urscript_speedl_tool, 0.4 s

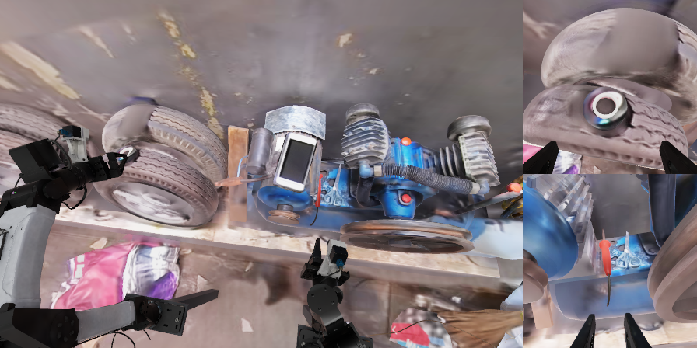R 116 666 68, 12 38 92, 97 14 -19, 28. L -489 594 302, 4 71 70, 99 -10 5, 94. Camera 1580, -7 92 38, 100 7 0

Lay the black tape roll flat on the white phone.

speedl(in_tool([0.000, 0.000, 0.000, 0.00, 0.00, 0.00]), a=5) # right
rq_move(181) # right
speedl(in_tool([-0.009, -0.011, 0.018, 0.01, -0.01, -0.01]), a=5) # left
rq_move(0) # left
